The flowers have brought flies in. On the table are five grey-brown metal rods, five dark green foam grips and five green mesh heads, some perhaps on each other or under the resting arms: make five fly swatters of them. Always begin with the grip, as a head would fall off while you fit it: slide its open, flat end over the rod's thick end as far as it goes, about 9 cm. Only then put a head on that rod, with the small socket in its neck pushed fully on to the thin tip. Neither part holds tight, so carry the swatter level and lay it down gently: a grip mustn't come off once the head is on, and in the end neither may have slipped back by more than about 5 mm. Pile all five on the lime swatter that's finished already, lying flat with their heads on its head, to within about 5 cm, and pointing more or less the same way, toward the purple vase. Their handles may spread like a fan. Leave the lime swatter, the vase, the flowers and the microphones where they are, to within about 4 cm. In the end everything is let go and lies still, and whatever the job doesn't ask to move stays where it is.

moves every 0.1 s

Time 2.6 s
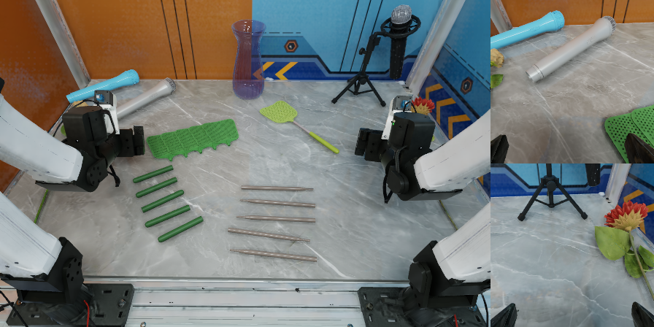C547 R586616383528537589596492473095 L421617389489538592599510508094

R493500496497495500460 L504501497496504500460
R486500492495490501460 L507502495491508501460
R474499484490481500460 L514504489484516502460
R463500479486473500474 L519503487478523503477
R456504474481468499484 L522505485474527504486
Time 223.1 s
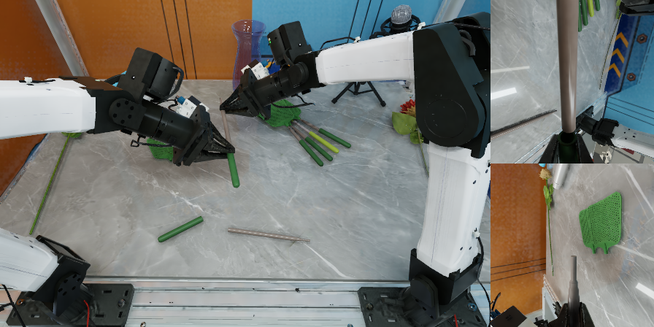C547 R487597386414550511551586506009 L493597349580558512558419510013

hold
L500501500508506501500
L499503500516512503500
L499504501522516504500
L498504502525518505500
L498503503518513503500
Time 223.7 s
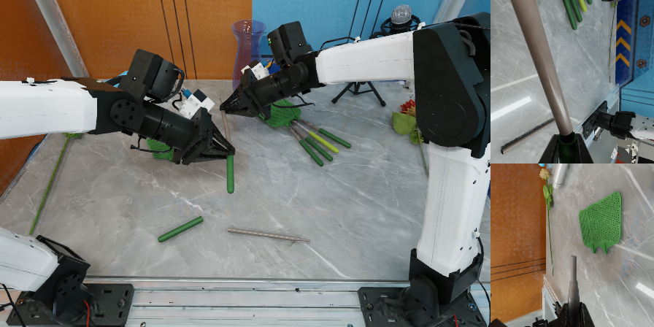C547 R487597386414550511551586506009 L493598349580559511560421485013

L498501504511508502500
L498500505506504501500
L498500506503502500500
L498498507
L498497508
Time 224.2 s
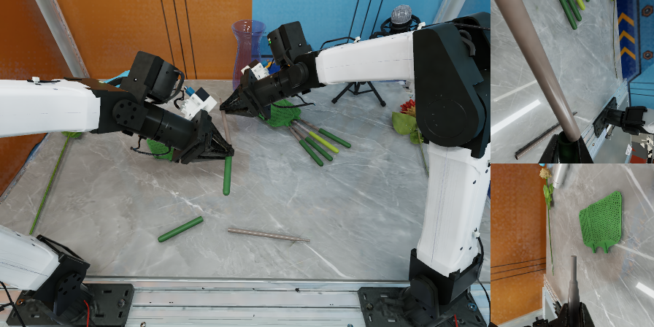C547 R487597386414550511551586506009 L492600350580559511560423477013

L499495508
L500494509
L500492508
L501491507
L501490507
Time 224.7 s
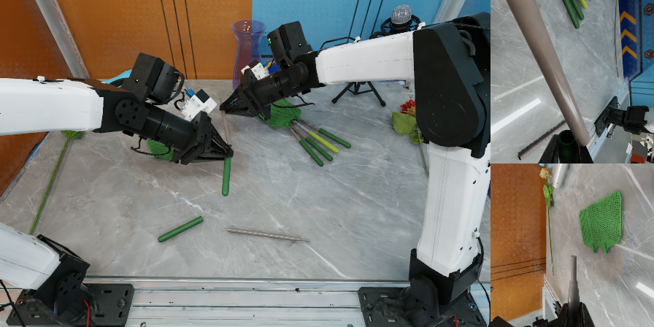C547 R487597386414550511551586506009 L492601351580560509560423477013

L501490507
L501490507
L501490507
L500491507
L500492507
L500495506
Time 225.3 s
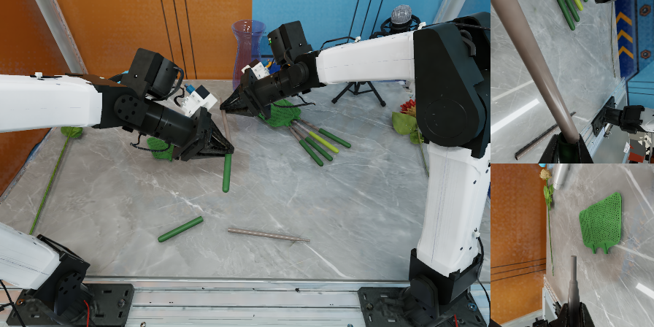C547 R487597386414550511551586506009 L492599351581559509559423477013

L499498505
L499500504
L499501503
L499501502
L499501502
L499501502
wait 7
L501499501
L502497501
L502495500
L503494499
L504493499
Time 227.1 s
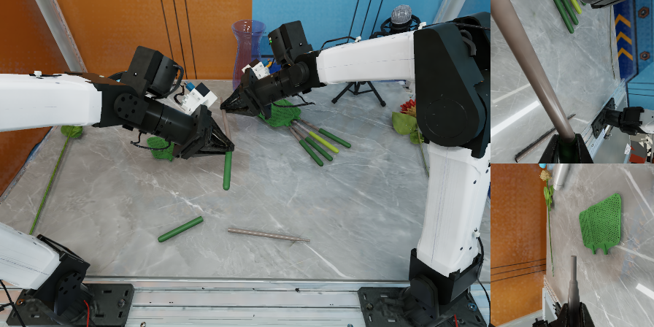C547 R487597386414550512551586506009 L492598352581558510559423476013

L504491498
L504491498498499500500
L504491498496498499500
L504491499492495498500
L504491500489493496500
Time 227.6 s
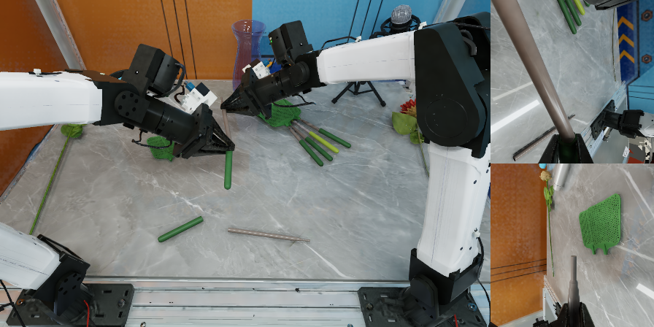C547 R488597387414550512551586506009 L493598352579560511561423479013

L503493501485490496500
L502495502483489495500
L501496503485490496500
L500497504488492496500
L500497504492494497500
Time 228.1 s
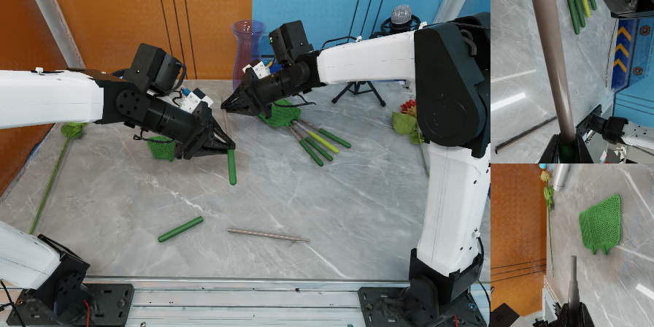C547 R488597387414550512551586506009 L493598353580559510560420499013

L499497503495496498500
L499497503497497498500
L499497503498498499500
L499497503
L499497503
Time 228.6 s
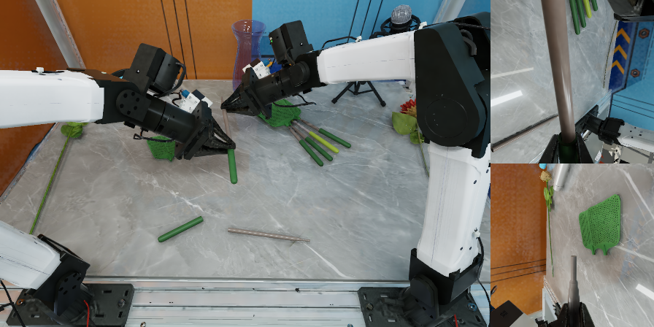C547 R488597387414550512551586506009 L493598353580559510559419502013

L499497503
L499497503
L499497503
L499497503
L500497503
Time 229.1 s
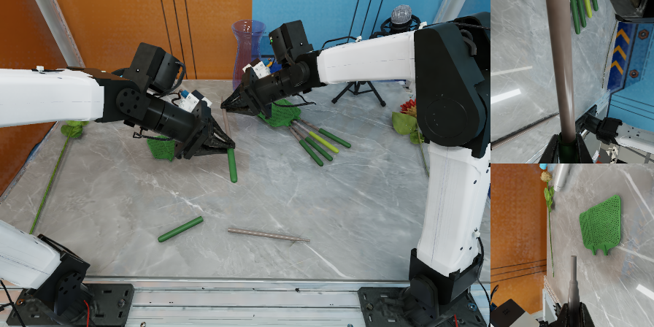C547 R488597387414550512551586506009 L493597353580559509559419504013

R500502499 L500498502
R500502499 L500498502
R500502499 L500498502
R500502499 L500498502
R500502499 L500498502
R500502499 L500498502
L500498502
L500498502
L500498502
L500498502
L501499497499498499500
L502500492496496499500
L502501489496496499500
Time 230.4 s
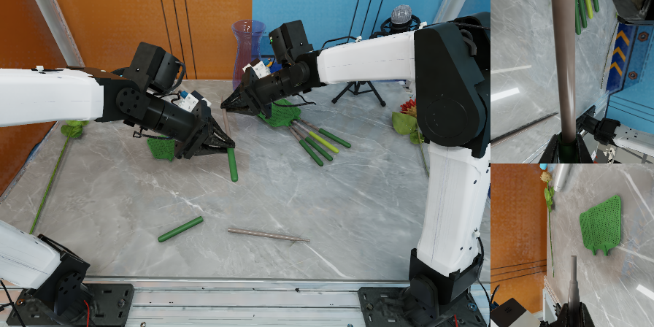C547 R488597387414550512551586506009 L493597353580559510559419508013

L503501486498497499500
L503501482
L504502479
L504503477
R500500502 L504505475497503499500
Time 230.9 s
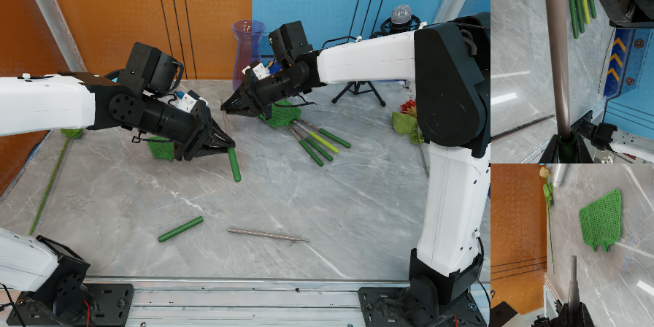C547 R488597386414550510551586505009 L493596351580558515558419509013

R500500503 L504507476496504499500
R500499505 L505508477496505499500
R501499505 L504508481495505499500
R501499505 L504508485495506499500
R501499505 L503508488495506499500
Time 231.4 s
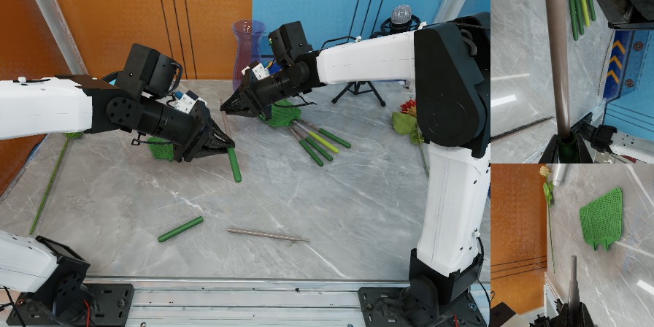C547 R487597385414550510551586506009 L493595351579558517558419509013

R501500505 L503508491495506499500
R501500503 L503508490495506500500
L504507488496506500500
L505506486496506500500
L505506485496506500500
L505506485496506500500
L505506485496506500500
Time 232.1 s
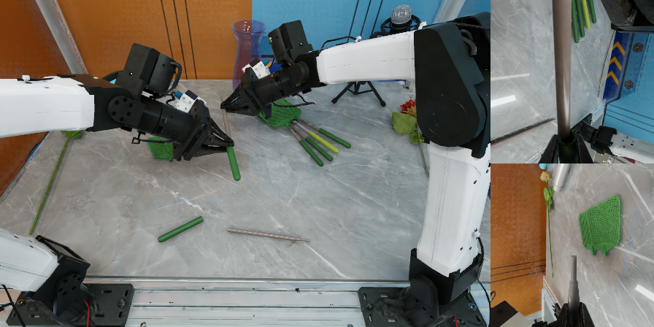C547 R487597387414550512551586507009 L492596353580558517557419509013

L505506486496506500500
L504506486496506500500
L504505487496505500500
R499498500 L502504489496504500500
R499497502 L501504491496503500500
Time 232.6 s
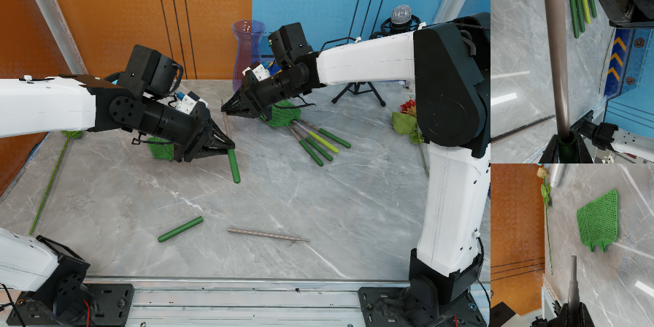C547 R488598386415551510552585505009 L493596351580558514558419508013

R499496503 L501504493496502500500
R499496504 L500504494497501500500
R499497504 L499504496497500501500
R499497504 L498504497
R499497504 L498504498
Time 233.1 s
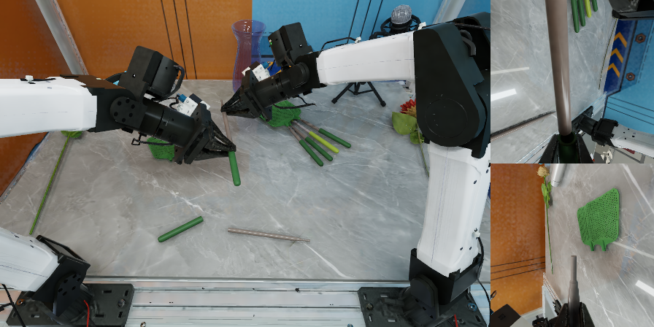C547 R488598385414551510552586506009 L493597350581558512558419508013

R499497504 L499503499
R499497503 L499502499
R500498503
R500498503
R500498502
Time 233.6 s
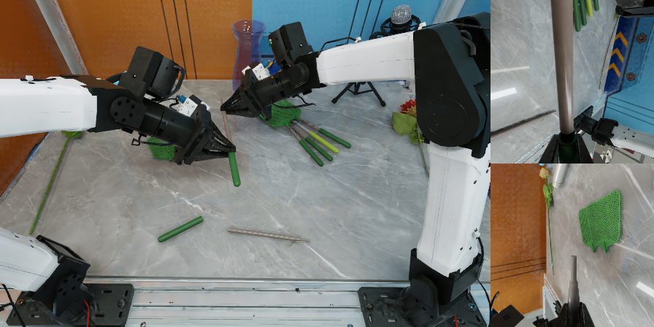C547 R487598386414550511551586506009 L493597350580558511558419509013

R500499502
R500499502
R500499502
hold
hold
hold
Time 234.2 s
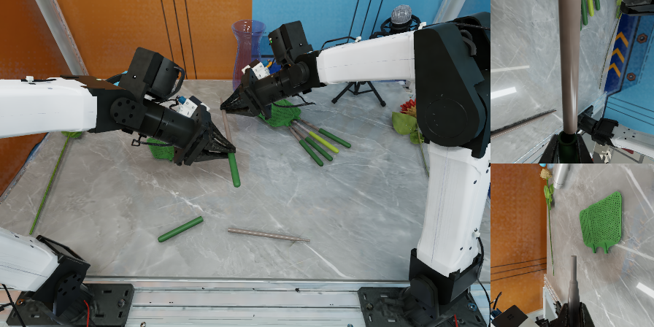C547 R487597386414550511551586506009 L493597349580559511558419510013

hold
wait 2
L499500501509506501500
L499501500517511503500
L498501502523516504500
L498500504527519504500
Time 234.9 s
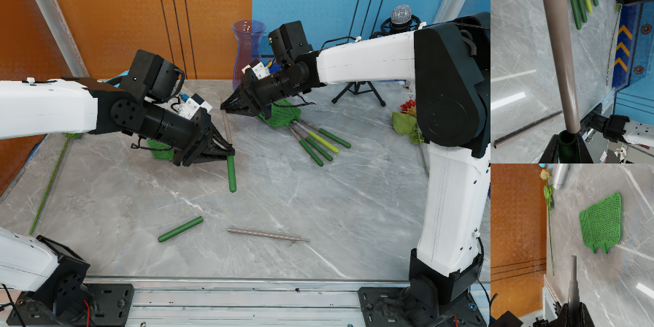C547 R487597386414550511551586506009 L493598349580559511560420495013

L499498505521515503500
L499498505514510502500
L499498507508505500500
L499498509505503500500
L499498510503502500500
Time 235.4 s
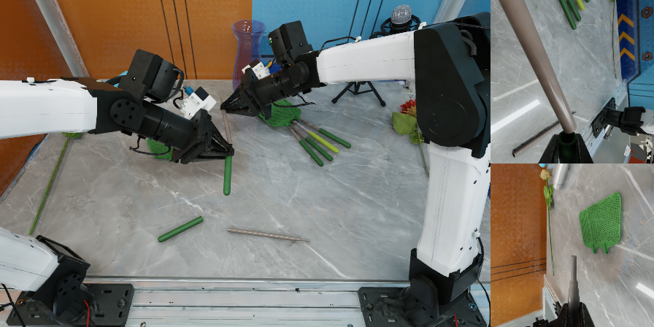C547 R487597386414550511551586506009 L492599350579560511561424478013

L500498510
L501496510
L502493511502502498500
L502491510502502498500
L502491508502502498500
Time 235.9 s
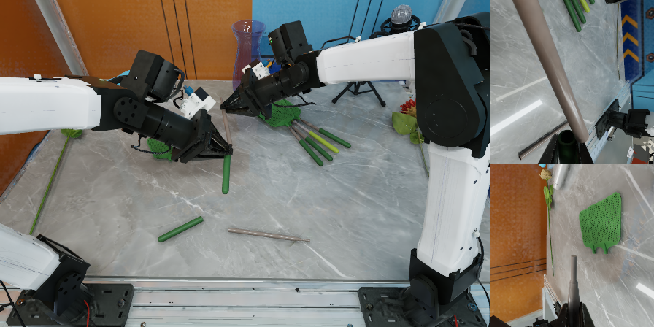C547 R487597386414550511551586506009 L491600351579561511562424478013

L503492505502502498500
L503492505502502497500
L503492505502502497500
L503492505502502497500
L503492505502501498500
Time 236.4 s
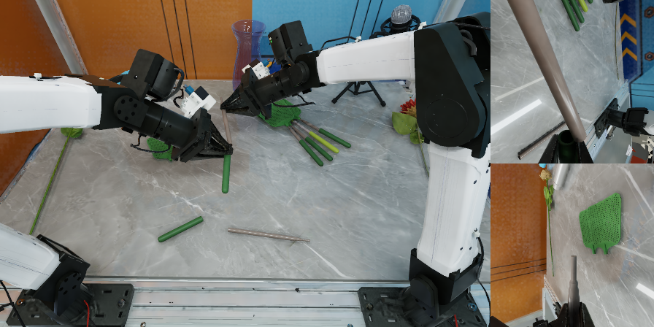C547 R487597386414550512551586506009 L492600352579560510561424478013

L503493505
L501495505
L500499503
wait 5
L501498501
L502496501
L503495500
L504493500
L504492499
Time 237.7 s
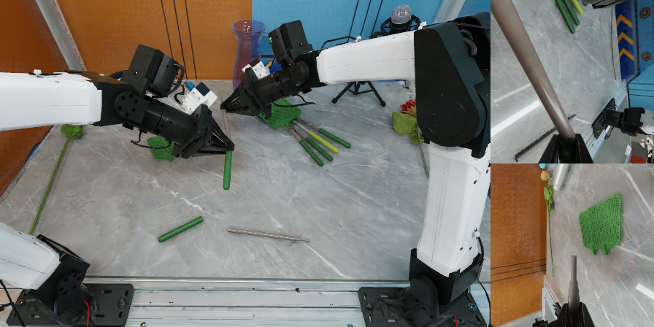C547 R487597387414550512551586506009 L492598352580559511560423476013

L505491500
L504491500499499499500
L504491501498498499500
L504492502494495498500
L504492502490492497500
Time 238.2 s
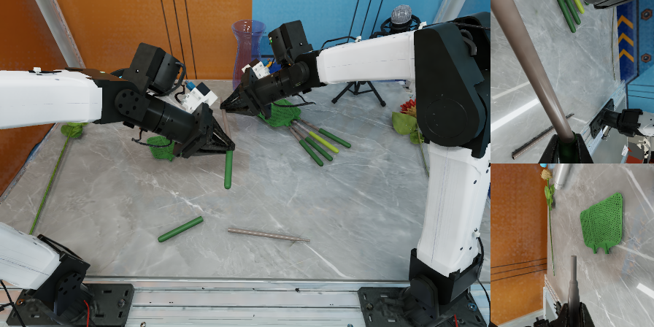C547 R487597386414550511551586506009 L493597352579560510561423481013

L503493503487489496500
L502495504485488496500
L501496505487489496500
L500497506489491497500
L500497506493493498500
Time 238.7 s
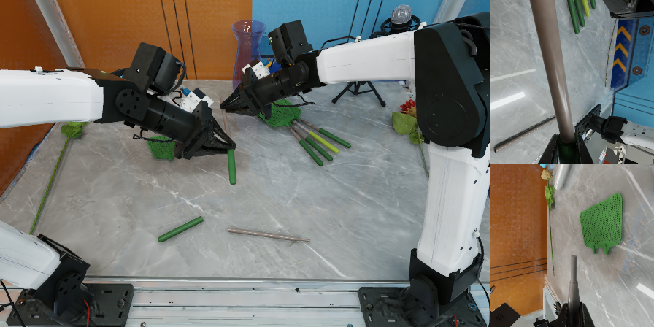C547 R487597386414550511551586507009 L493597352580559510560420500013

L500497506496495499500
L500496505498496499500
L500496505
L500496505
L500496505
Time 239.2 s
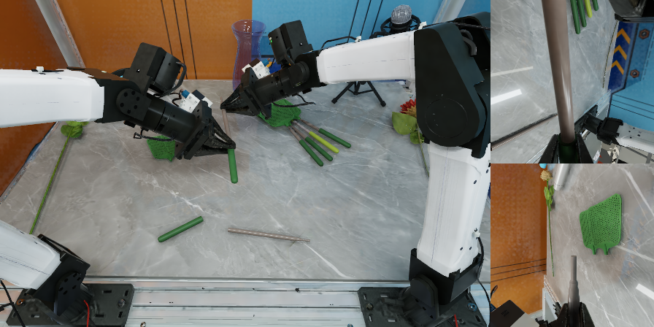C547 R487597387414550512551586507009 L493597352580559509559419503013

L500496505
L500496505
L499496505
L499496504
L500497503
